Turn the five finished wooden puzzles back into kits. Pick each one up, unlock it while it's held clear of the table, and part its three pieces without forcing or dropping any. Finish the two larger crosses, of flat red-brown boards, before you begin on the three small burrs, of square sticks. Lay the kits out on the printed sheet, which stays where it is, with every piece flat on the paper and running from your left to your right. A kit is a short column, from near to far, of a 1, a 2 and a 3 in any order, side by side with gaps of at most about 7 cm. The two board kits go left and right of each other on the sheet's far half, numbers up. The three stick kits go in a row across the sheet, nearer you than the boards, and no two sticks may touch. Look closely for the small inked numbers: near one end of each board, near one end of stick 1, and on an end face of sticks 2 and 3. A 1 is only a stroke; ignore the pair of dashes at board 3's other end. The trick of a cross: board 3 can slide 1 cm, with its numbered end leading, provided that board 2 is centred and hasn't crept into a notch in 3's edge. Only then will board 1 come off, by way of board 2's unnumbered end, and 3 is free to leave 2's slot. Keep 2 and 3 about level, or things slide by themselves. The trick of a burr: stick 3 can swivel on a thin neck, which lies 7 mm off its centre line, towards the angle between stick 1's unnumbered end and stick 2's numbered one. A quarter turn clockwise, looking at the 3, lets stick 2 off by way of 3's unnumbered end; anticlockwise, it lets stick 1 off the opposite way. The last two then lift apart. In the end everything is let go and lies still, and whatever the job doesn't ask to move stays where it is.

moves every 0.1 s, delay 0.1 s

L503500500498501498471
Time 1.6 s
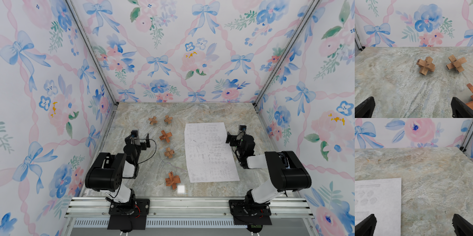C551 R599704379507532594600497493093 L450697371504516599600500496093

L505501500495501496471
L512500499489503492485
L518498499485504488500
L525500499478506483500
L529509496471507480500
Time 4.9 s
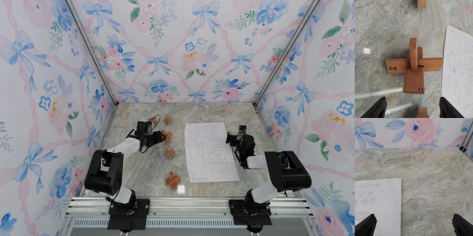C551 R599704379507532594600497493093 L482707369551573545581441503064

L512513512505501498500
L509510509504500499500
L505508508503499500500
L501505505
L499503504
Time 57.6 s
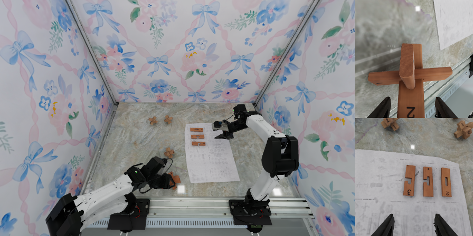C551 R561693368430571508493483598049 L497712301560580500579441484054

L499502500
hold
hold
R493498494493504500500 L499501500500500501472
R486495487486507500500 L499501500500500501472
R471488470471514498500 L500500500500500500476
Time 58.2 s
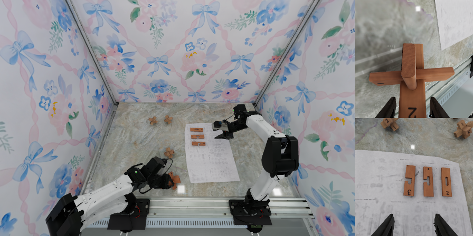C551 R560693367430571507495485599049 L497712301560580501579441484035

R459481454458521495500 L500500500500500500489
R456476439448528490500 L500497500500500500490
R459473430443533485500 L500494500501500499490
R470480435448532483500 L501487501501500498490
R478488443455530482500 L502480502501499497490
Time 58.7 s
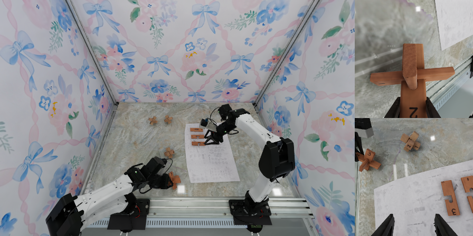C551 R542686350434574486516532593049 L497712301560580501579441484027

R489499461468523486500 L507471507499496494490
R494503476480516490500 L513463513497494491490
R500503487489510494500 L520462522492489487490
R503503491493506496500 L525465527488486485490
R503502494496504497500 L531468532484484482490
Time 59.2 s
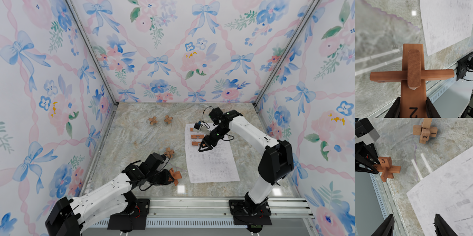C551 R536685339440576476540555574049 L499704305565576503576436492027

R503501494498502498500 L536466536483482479490
R503501494 L540462541484481475490
R503501494 L542458544486480472490
R502500496 L542457545487480471490
R501500497 L541455545488480471490
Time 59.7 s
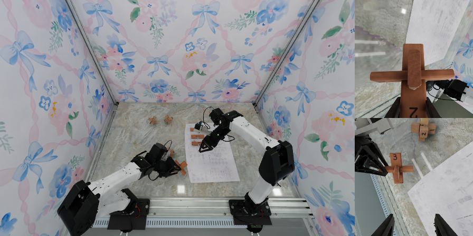C551 R537685338440576476542556571049 L509701318576565504562427528027

R500501498 L538455542490482472490
R500501498 L534454539493484473490
L527458531496488477490
L521462525498492481490
L515468517501496486490
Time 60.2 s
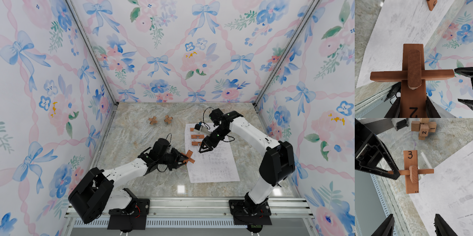C551 R537685337441577475542556571049 L519694330586548514535422551027

L511474512502498490490
L509476509503500492490
L508479507503500493490
L507480507504501494490
L507481506504501495490
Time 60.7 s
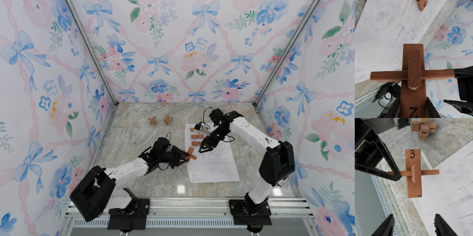C551 R537685337441577475542556571049 L521691332589543517528421554027

L506484505503501496490
L504489503502501497490
L501496501
hold
hold
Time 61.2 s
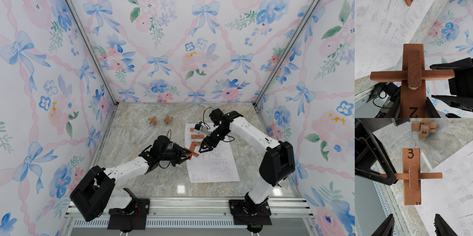C551 R537685337441577475542556571049 L523687333591539517525418551027

hold
hold
R499503498500500501511
R497506496500500502511
R493512493500500504507
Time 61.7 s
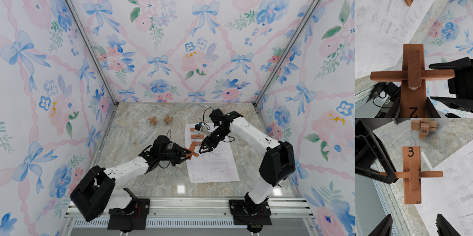C551 R537686336441577475543556571057 L523687333591539517525418551027

R487515493501500505500
R482516495502501506500
R478515499502501506500
R480510504503501506500
R482506506503501505500
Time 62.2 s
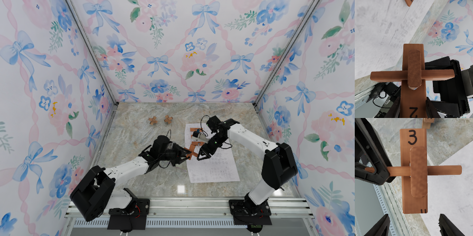C551 R534694331441576473542558570060 L523687333591539517525418551027

R487502507502502505500
R491501506501501504500
R493500505501501504500
R494499505500501503500
R495499504500501503500
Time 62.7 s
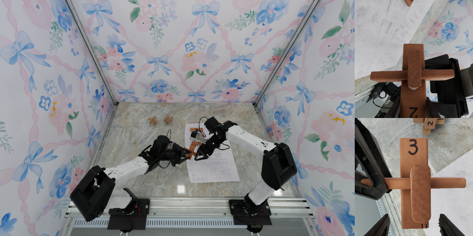C551 R532695331440576475542557571060 L523687333591539517525418551027

R495499504500500503500
R495499503
R497500502
R498501502
R499501502
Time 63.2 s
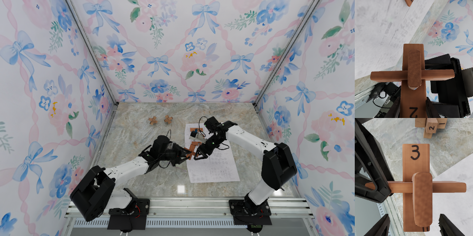C551 R531694332438574475540557571060 L523687333591539517525418551027

R499502501
R500502501
hold
hold
hold
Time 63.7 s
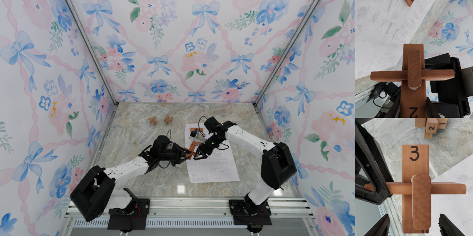C551 R530695332438574475540558571060 L523687333591539517525418551027

hold
hold
R500499501501500500465
R500499501501500500465
R500500500500500500481
hold
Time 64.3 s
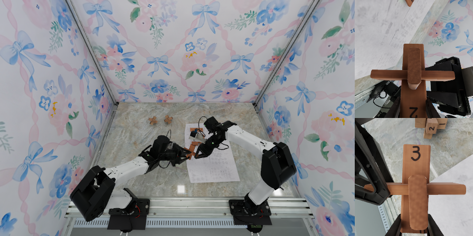C551 R530695332437574475540558571028 L523687333591539517525418551027

hold
hold
R500500500500500500489
R500500500500500500489
R500500500500500500490
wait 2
L501501501
L501502502500501501490
L501501502
